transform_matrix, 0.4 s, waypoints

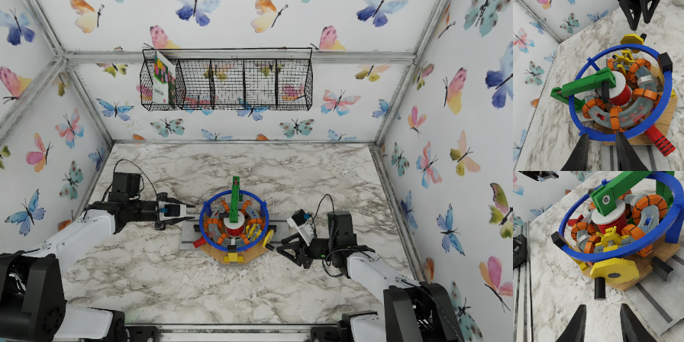R 229 -138 103, 27 85 -45, 79 -46 -39, 35. L 300 135 173, 25 -86 -44, -87 0 -49, 27. Camera -122 -60 883, 63 0 -78, 0 -100 0
right matrix: 0.544 0.795 0.269 0.229 0.256 -0.463 0.849 -0.138 0.799 -0.393 -0.455 0.103; gripper: 0.035
left matrix: -0.424 -0.871 0.247 0.300 -0.508 0.003 -0.861 0.135 0.749 -0.491 -0.444 0.173; gripper: 0.027

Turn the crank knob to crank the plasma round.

right matrix: 0.569 0.785 0.246 0.226 0.254 -0.452 0.855 -0.135 0.782 -0.424 -0.457 0.097; gripper: 0.036
left matrix: -0.424 -0.871 0.247 0.300 -0.508 0.003 -0.861 0.135 0.750 -0.491 -0.444 0.174; gripper: 0.028
